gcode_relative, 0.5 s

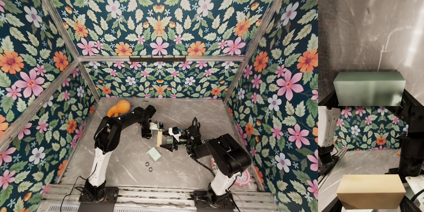R 261 -33 155, 4 100 -5, 100 -4 -2, 76. L 380 73 21, 4 -7 -100, -100 -9 -3, 81. Camera -103 -46 853, 67 5 -74, 4 -100 -3

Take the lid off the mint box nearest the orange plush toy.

T1 G91 G1 X0.0 Y0.0 Z0.0 A0.0 B0.0 C0.0 S73.8
T2 G91 G1 X-1.1 Y-1.2 Z-0.1 A0.0 B0.0 C0.0 S78.9
